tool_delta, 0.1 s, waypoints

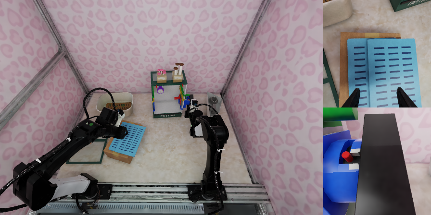R 207 792 682, -8 11 99, 100 4 8, 25. L -224 717 419, 25 87 44, 95 -12 -30, 56. Camera 880, 0 77 64, 100 0 0

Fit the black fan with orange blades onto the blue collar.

R502501499500488500475 L500500500499499500501
